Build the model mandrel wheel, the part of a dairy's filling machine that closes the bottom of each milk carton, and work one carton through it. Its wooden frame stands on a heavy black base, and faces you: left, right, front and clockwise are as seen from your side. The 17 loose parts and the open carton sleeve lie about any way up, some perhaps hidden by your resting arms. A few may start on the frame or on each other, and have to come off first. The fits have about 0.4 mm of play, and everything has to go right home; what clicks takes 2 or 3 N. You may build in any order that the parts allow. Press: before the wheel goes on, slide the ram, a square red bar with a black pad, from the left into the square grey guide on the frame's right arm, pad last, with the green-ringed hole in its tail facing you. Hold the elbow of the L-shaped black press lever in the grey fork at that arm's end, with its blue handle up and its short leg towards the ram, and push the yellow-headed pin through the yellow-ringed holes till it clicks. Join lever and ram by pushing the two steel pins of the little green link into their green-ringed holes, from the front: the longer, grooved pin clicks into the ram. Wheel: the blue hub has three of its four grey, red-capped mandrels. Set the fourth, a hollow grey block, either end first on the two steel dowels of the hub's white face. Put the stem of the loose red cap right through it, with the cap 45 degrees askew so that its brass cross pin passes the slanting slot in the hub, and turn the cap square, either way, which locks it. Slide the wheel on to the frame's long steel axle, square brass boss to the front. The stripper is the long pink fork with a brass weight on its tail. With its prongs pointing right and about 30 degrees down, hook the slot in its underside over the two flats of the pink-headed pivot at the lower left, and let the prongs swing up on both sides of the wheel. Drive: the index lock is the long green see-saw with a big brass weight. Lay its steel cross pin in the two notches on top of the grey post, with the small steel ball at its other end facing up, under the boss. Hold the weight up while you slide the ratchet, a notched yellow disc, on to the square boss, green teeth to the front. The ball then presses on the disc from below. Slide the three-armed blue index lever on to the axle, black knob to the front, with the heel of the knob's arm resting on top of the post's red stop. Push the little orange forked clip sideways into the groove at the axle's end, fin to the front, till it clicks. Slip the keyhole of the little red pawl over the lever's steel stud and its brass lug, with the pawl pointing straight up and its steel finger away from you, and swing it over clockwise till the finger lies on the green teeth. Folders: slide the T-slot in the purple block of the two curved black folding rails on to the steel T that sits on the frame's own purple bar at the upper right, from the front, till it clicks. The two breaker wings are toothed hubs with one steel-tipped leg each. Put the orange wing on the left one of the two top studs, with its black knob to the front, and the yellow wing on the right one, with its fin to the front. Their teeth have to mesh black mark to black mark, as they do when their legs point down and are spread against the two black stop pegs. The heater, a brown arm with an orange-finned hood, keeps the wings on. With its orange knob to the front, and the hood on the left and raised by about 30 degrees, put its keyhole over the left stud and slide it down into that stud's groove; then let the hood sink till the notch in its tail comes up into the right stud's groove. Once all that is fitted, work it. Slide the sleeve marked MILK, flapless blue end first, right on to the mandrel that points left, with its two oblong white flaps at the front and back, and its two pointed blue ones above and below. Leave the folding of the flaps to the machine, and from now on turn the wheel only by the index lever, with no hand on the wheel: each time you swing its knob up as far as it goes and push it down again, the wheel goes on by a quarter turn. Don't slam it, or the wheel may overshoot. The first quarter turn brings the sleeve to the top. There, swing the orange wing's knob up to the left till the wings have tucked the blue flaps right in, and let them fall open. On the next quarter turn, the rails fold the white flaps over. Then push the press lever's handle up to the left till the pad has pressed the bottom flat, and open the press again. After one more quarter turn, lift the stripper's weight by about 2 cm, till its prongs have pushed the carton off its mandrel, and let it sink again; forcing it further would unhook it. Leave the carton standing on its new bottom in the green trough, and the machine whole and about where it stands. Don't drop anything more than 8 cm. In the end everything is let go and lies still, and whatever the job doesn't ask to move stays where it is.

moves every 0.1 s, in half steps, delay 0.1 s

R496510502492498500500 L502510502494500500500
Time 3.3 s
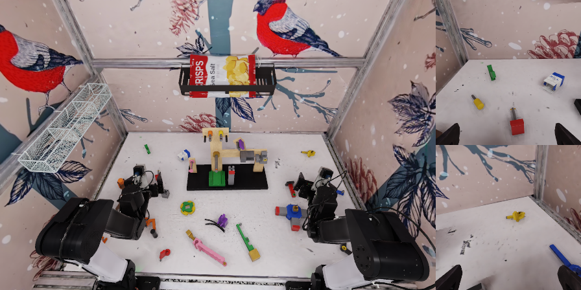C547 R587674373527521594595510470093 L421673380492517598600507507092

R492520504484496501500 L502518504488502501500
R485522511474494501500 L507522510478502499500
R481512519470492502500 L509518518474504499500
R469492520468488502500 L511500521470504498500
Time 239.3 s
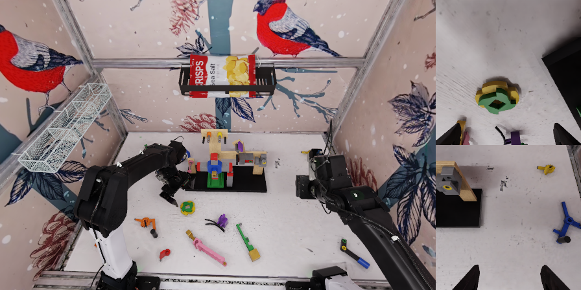C547 R567650348506576565600498493059 L459687360522597490560495580089

R504506464486494503500 L495514472486500505500
R497502476492494502500 L495510476488500503500
R495496484496496502500 L495506482492498502500
R497494490 L497504488
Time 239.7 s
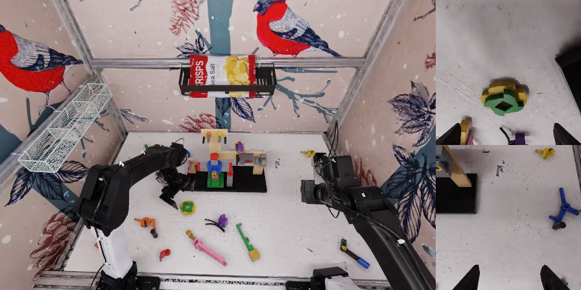C547 R569651344505581559600498494059 L458689358520597486560499580089

R498492492 L497502490
R498492494 L498502492
R496492494 L498502492
R496492494 L498502492
R496492494 L498502492
R498492494 L498502492
R498492494 L498502492
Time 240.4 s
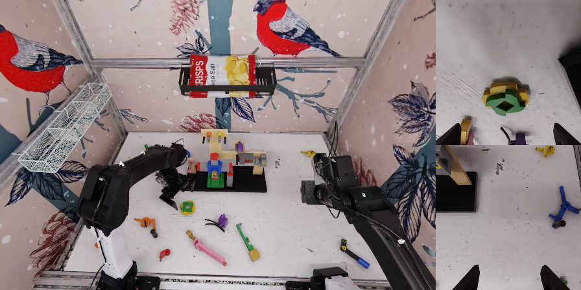C547 R569651343505581558600498494059 L458689358520597485559500581089

R498492494 L500502494
R496492494 L500502496
R496492494
R498492494
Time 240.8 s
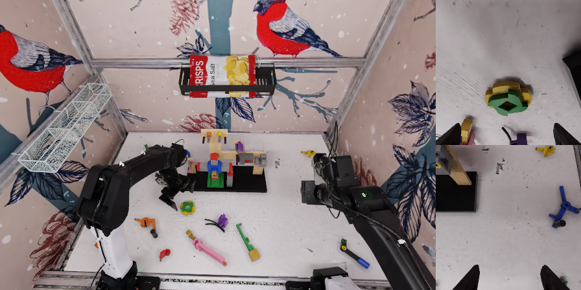C547 R569651343505581558600498494059 L458689357520597484559501581089

R498492496
R498492496
R498492496
R498492496
R498492496
R498492496
R498492496
R498492496
R498494496
R500496498
hold
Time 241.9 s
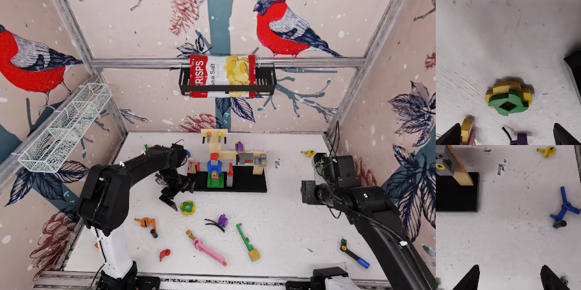C547 R568650343504581559600499494059 L458689357520597484559501581089

hold
L504506504502500498500
L508514506504500498500
L512528503506500496500
L516534507508500496500
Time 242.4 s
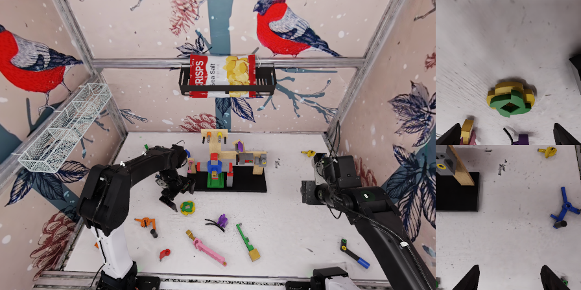C547 R568650343504581559600499495059 L458691356520597483559502581089

L517532511508498496500
L515520517510498495500
L513514517510498495500
L511512513508500496500
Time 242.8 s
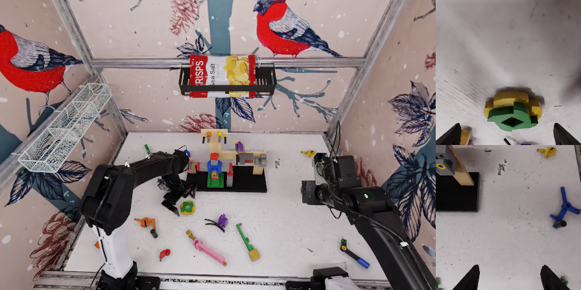C547 R568650343504581559600499495059 L460696354520596483559502581089

L511514511506500498500
L511516509
L509514510
L506512508
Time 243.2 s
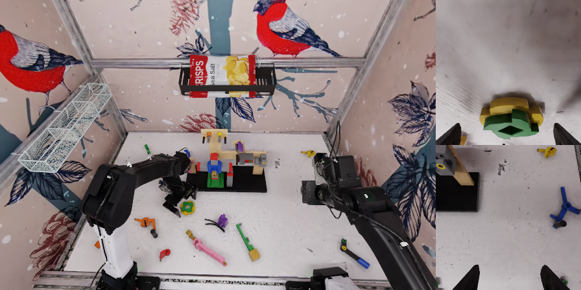C547 R568650343504581559600499495059 L460698354520596483559502581089

L505510510504500498500
L505506510
L505504512
L505500512506500498500
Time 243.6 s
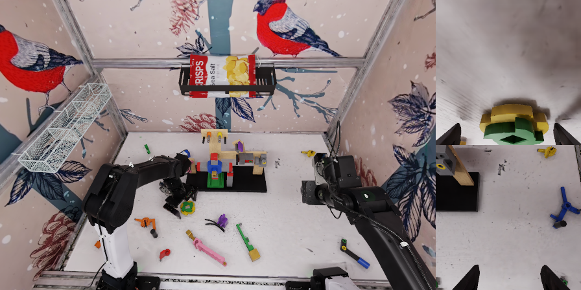C547 R568650343504581559600499495059 L460700353520596482559502581089

L505498512506500498500
L505498512506500498500
L505498512506500498500
L505498512506500498500
L505498512506500498500
L505498512
L502498508
L502498504
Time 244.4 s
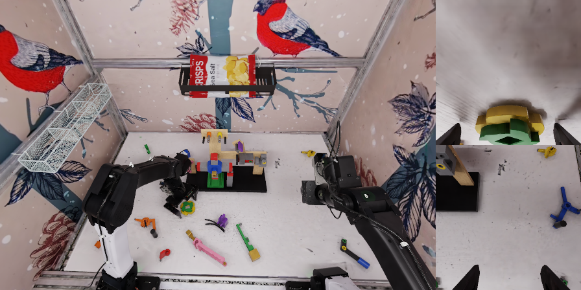C547 R568650343504581559600499495059 L461700354521596484559501581089

hold
L500498502502500500464
L500498502500500500464
L500498502500500500479
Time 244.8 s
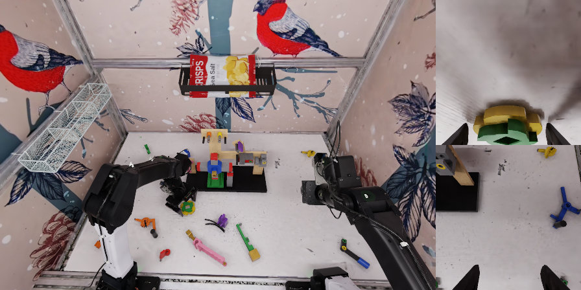C547 R568650343504581559600499495059 L461700355521597485559500581069

L500498502500500500491
L500498502500500500491
L500498502500500500491
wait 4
L498488496
L496480494496500502490
L496460500506502504490
L495440510514504505490
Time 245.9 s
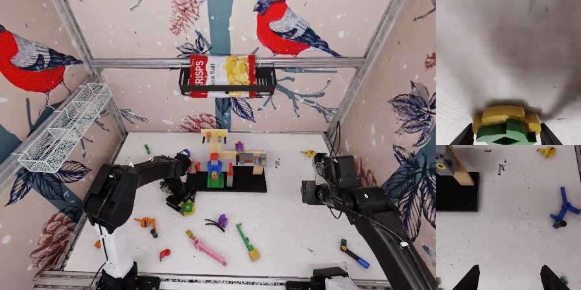C547 R568650343504581559600499495059 L461700354521596484559501581063

L495428522536510506490
L496416532552514507490
L494412534567518511490
L490420533573518512490
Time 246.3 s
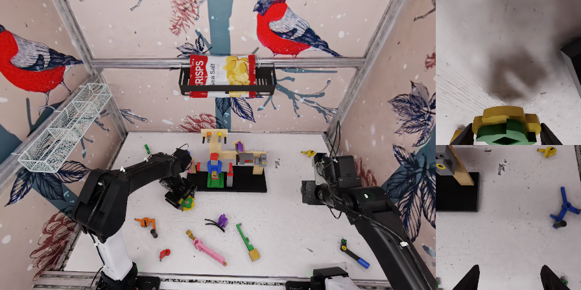C547 R568650343504581559600499495059 L461691356519598497562491578063

L484420533579516514490
L484412537587514513490
L484404539589510509490
L486398539589506507490
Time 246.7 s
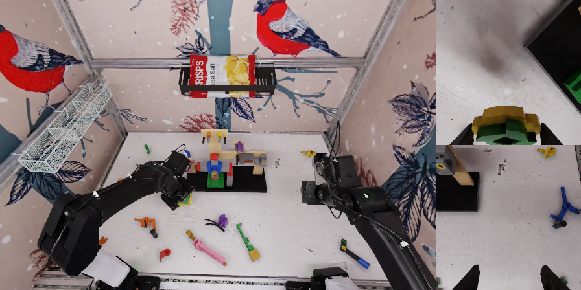C547 R568650343504581559600499495059 L460680355514595527570471565063

L482392539588500503490
L478384537588496501490
L480376533592492497490
L485366529596490495490
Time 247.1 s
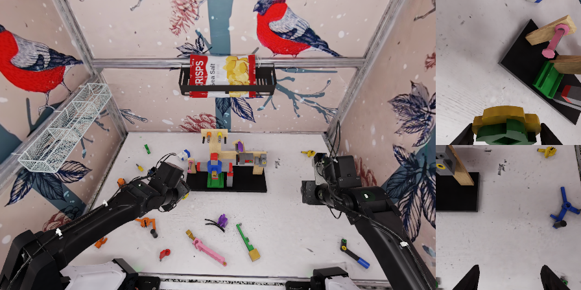C547 R568650343504581559600499495059 L458669356515579560573451547063

L512388533586492493490
L532408540576494494490
L555436547562496497490
L564452545552498499490
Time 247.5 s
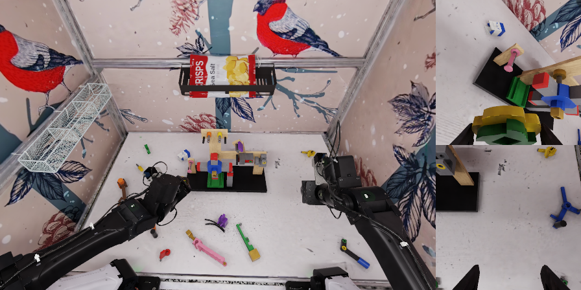C547 R568650343504581559600499495059 L461659357516555582574438527063

L566458537546498498490
L564460529544498496490
L555462521542496494490
L549464515538496492490
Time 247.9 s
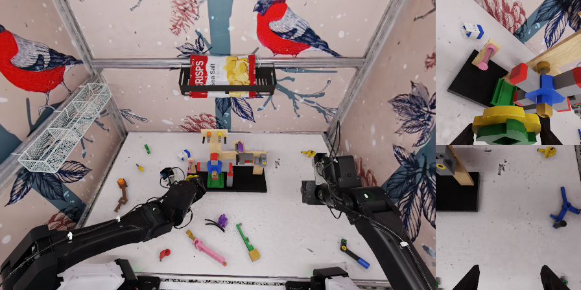C547 R568650343504581559600499495059 L473662360518544588578439515063

L543464510536496492490
L538464506534494490490
L536468500532494490490
L534470498530494490490
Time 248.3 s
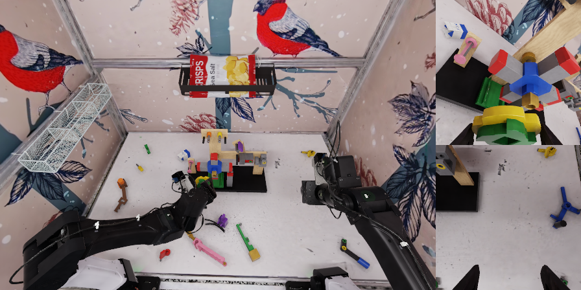C547 R568650343504581559600499495059 L481663360520535592579439506063

L530474494528496491490
L530476492525496489490
L522478503524496491490
L517480515520496491490
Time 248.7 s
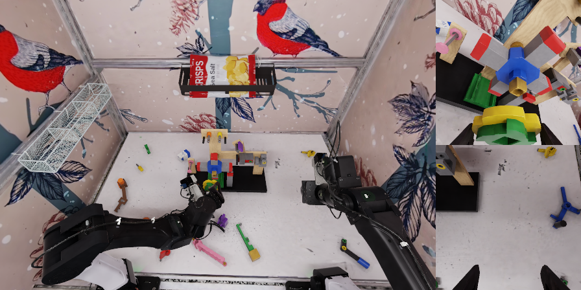C547 R568650343504581559600499495059 L488666358521528594579439500063

L505476526516494491490
L498472530514494491490
L497464524513494489490
L497460520511496489490
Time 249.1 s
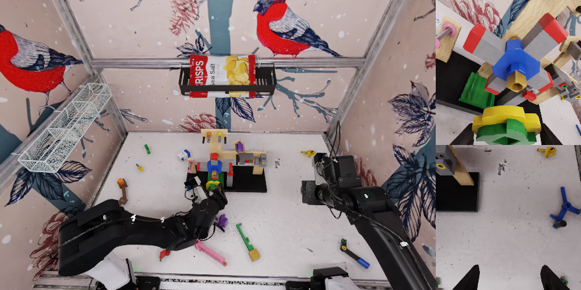C547 R568650343504581559600499495059 L489668360521526594580440499063

L503460514511498489490
L503462512511498489490
L503462512511498489490
L503462512511498489490
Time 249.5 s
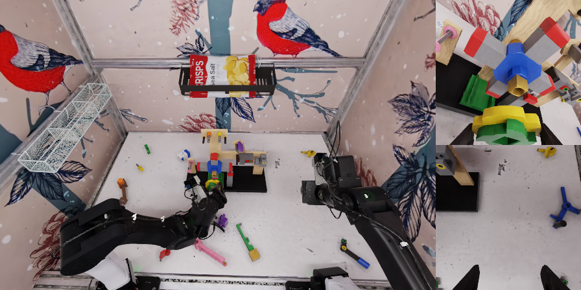C547 R568650343504581559600499495059 L489668360520525595580440499063

L501464512509498489490
L501466512509498489490
L501466510509498489490
L501466510509496489490
L501466510509496489490
L501466510509496489490
L501466510509496489490
L501466510509498489490
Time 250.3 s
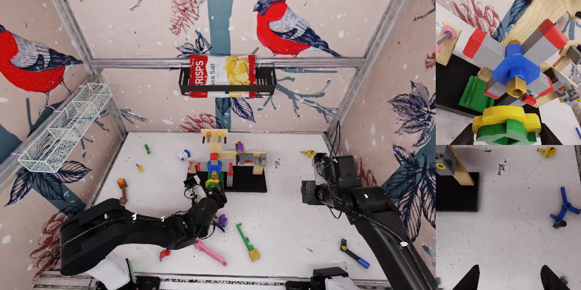C547 R568650343504581559600499495059 L489667361521525595580439498063

L501468510508498492490
L500474508508498494490
L500478506506498496490
L500480506506498496490
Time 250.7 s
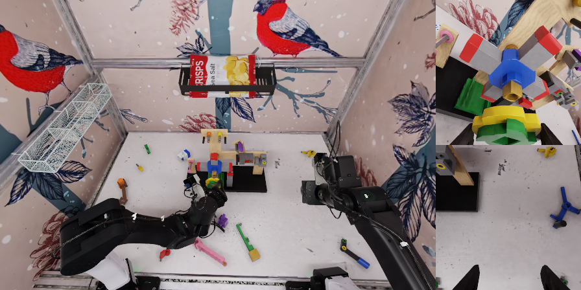C547 R568650343504581559600499495059 L490666361521523595578438497063

L498482504504498496490
L498482504504498496490
L498482504504498496490
L498482504504498496490
L498482504504498496490
L498484504504498496490
L498486504
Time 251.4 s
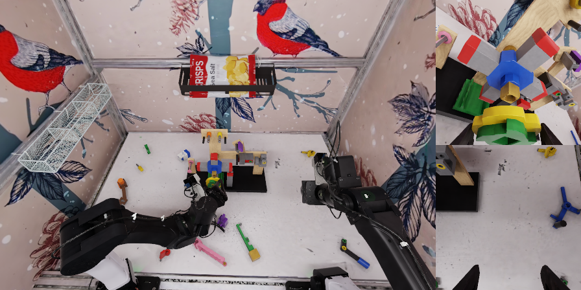C547 R568650343504581559600499495059 L490665361521522595578437497063

L498488502
L498490502
L498490502
L498490502
L498492502
L498492500
L498492500
L498492500
L498492500
L498492500
L498492500
L500494500
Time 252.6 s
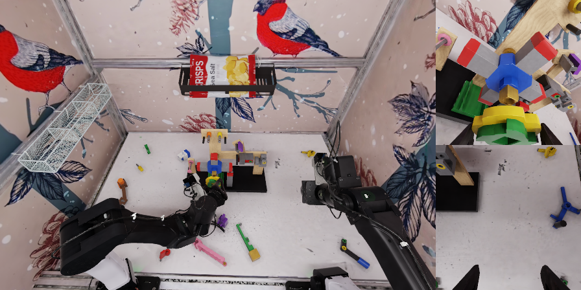C547 R568650343504581559600499495059 L490664362521521596577437497063

L500496500
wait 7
L500498504
L502498506
L503498512
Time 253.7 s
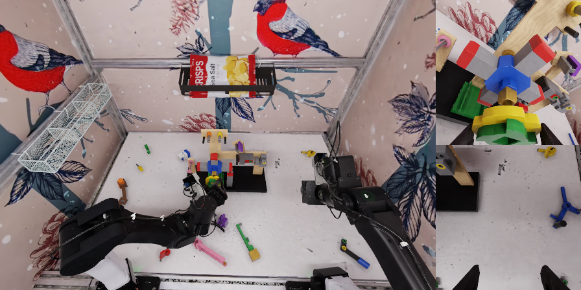C547 R568650343504581559600499495059 L490664362520520596577436497063

L503500516
L503506514
L507510512
L509514512
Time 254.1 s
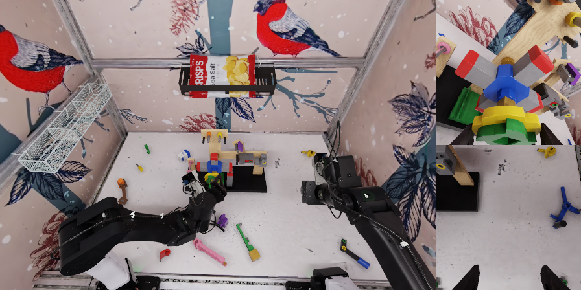C547 R568650343504581559600499495059 L489662364519519596576435498063

L511514511
L509518510496504504490
L508518506496504504490
L508520504496504504490
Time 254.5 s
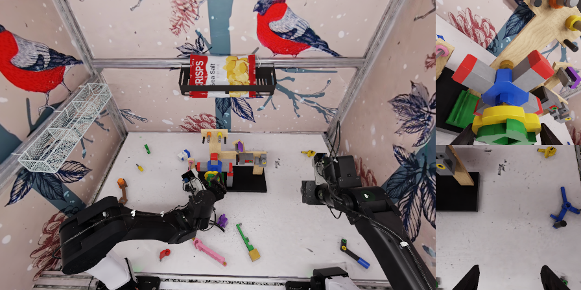C547 R568650343504581559600499495059 L489661366519518596576435498063

L508520502496504504490
L508520502496504504490
L508518502496504504490
L508518502496504504490
L508518502496504504490
L508518500496504504490
L508518500496504504490
L506516500
L506514500
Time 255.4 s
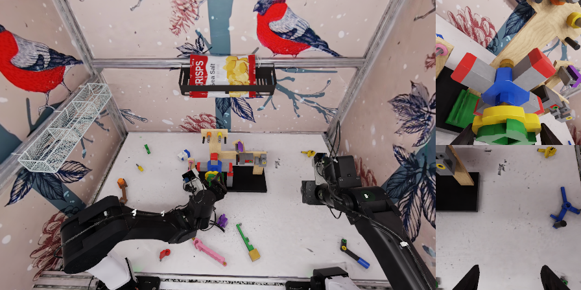C547 R568650343504581559600499495059 L489662366519519596576435497063

L506514500
L504512500
L504510500
L504510500
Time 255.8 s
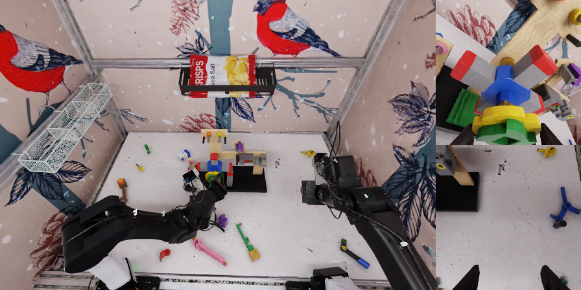C547 R568650343504581559600499495059 L490662366520520596577436497063

L504508500
L504508500
L502508500
L502508500
L502510500
L502510500
L502510500
L502510500
L502510500
L502508500
L500504500
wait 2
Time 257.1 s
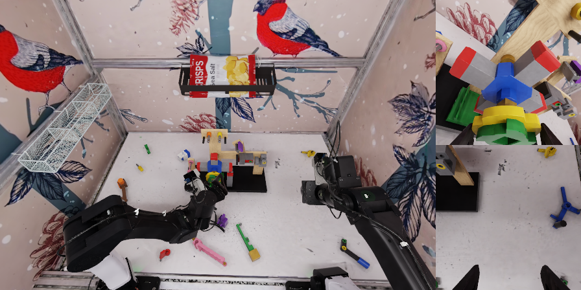C547 R568650343504581559600499495059 L490663366520520596577436497063

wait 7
L500500502
L500502502
L500502504
L502500504
L502500504
L502500504
hold
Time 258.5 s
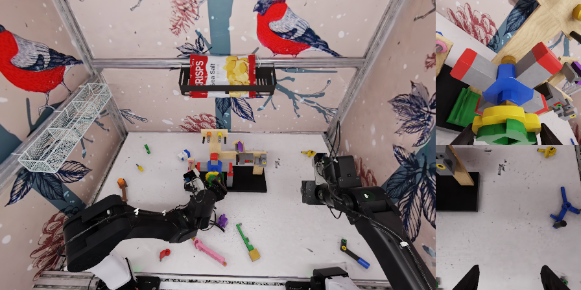C547 R568650343504581559600499495059 L490663367520520596577436497063

hold
L504500502
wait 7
L500500502
L500500504
L500500506
L500500508
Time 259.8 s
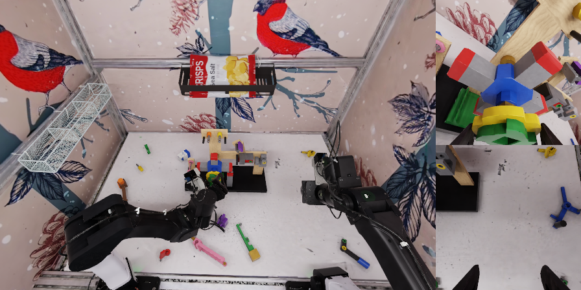C547 R568650343504581559600499495059 L490664367520521596577436497063

L501500512
L501500514
L501498518
L501500518
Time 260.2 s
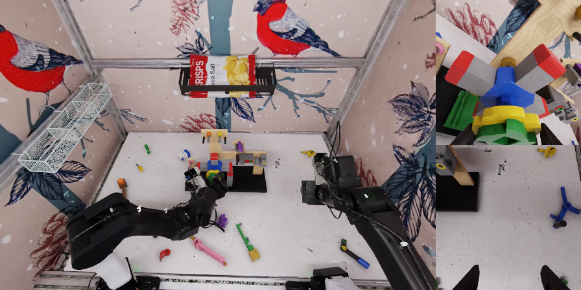C547 R568650343504581559600499495059 L490664369520521596577437498063

L501498516
L501500516
L501500516
L503500516
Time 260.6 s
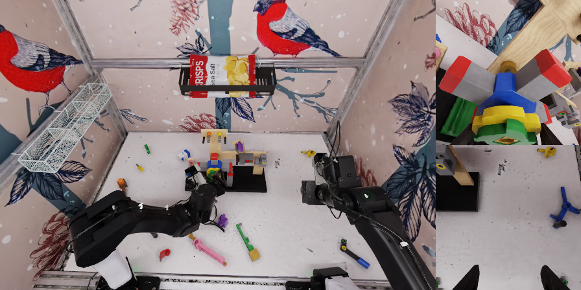C547 R568650343504581559600499495059 L490664372520521596577437498063

L501500516
L501500518
L501500516
L501500518
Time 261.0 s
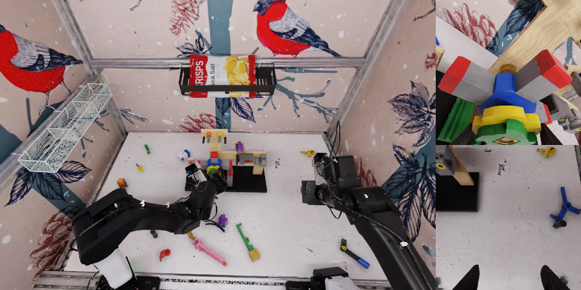C547 R568650343504581559600499495059 L490664374520521596577437498063

L501500518
L501498516
L501500518
L501500518
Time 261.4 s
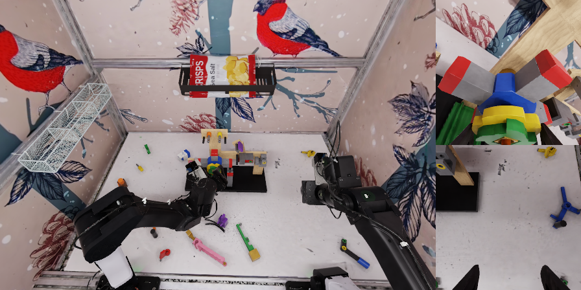C547 R568650343504581559600499495059 L490664377520521596577437498063

L501500518
L501500518
L501500518
L501500514
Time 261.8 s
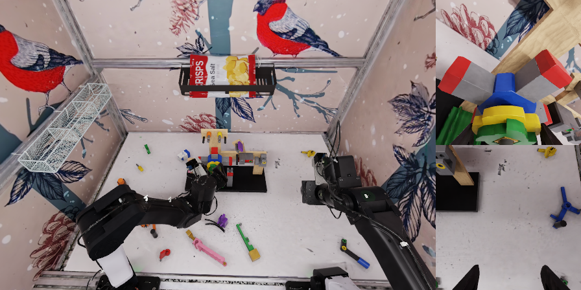C547 R568650343504581559600499495059 L490664379520521596577436498063

L501500512
L501500510
L500500508
L498500506
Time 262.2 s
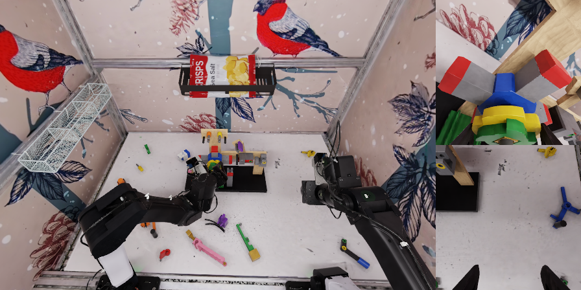C547 R568650343504581559600499495059 L491663381520521596577436498063

L498500504
L498500504
L498500504
L498500504
L498500504
L498500504
L500500502
L500502500
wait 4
L500502500500502500514
L500502500500502500505
L500502500500502500521
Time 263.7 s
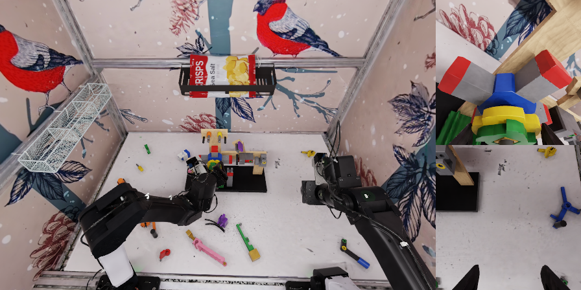C547 R568650343504581559600499495059 L491664381520521596577437498068

L502500498500500500515
L502500496500500500511
hold
L502502496
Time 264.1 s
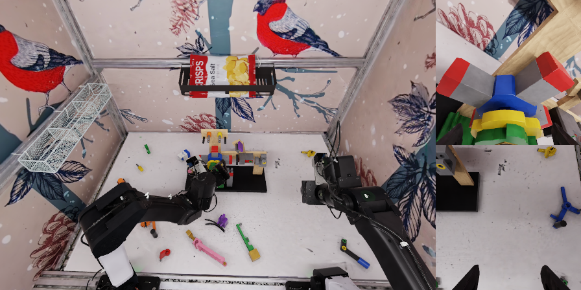C547 R568650343504581559600499495059 L490663382521521596577436497086

L502502496
L500502496
L500502496
L500502496
L500502496
L500502496
L500502496
L500502496
L500502496
L498502498
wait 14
L497502490
L497500482500498500500
L494498462500500506500
L497488444500502508500
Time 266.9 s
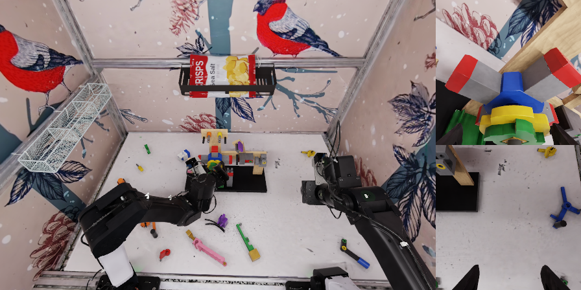C547 R568650343504581559600499495059 L489665380519522596578438499086

L509490433499514528500
L518500431501524548500
L530520432500538572500
L536540432499546590500
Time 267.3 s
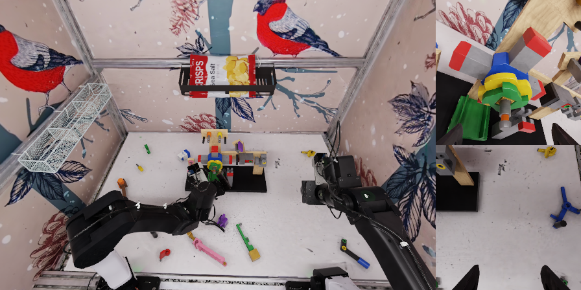C547 R568650343504581559600499495059 L491665371524525594585448492086

L538546430499554596493
L540546428501558596493
L536540426505560592492
L532536426507562588500
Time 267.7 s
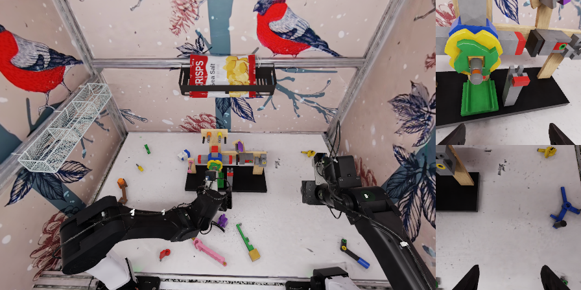C547 R568650343504581559600499495059 L496672360532538587595489470079

L526532427506564582494
L522528429508564578500
L518528427508566576494
L516528423508568576496
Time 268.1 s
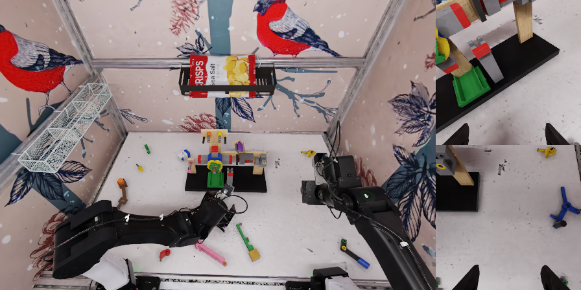C547 R568650343504581559600499495059 L499678349538551577578526444072

L520524429506566572494
L529518434504564568495
L545506448501560562493
L554504455499556560500
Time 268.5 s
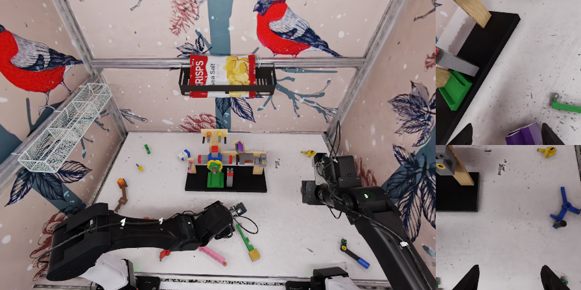C547 R568650343504581559600499495059 L501682339540564566544550425065

L554514455497554562494
L550520451495554564500
L541520448493554566495
L539518446491556565500
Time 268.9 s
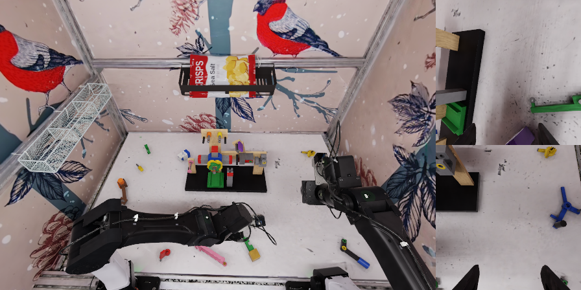C547 R568650343504581559600499495059 L511682334536574556508557419058

L531516442491556565500
L523516439489558565500
L515516435487558565500
L509514433487558565500
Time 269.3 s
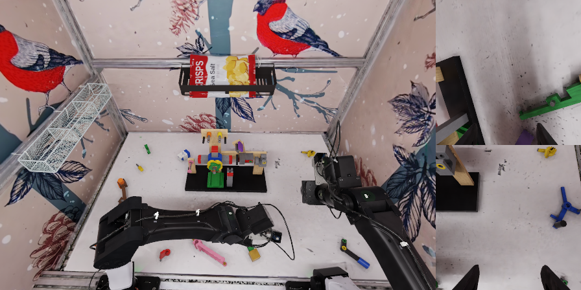C547 R568650343504581559600499495059 L519682328528585546470553420056

L503514434487556561500
L497512434487554559500
L489512439485550555500
L485510443485546551500
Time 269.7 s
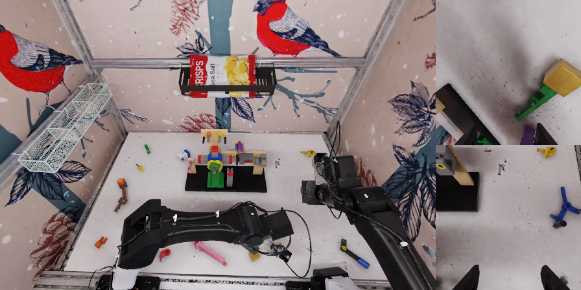C547 R568650343504581559600499495059 L524682320516591538439539431056

L477508443485544549500
L475506443485542549500
L475506443484542547500
L477506443484542545500
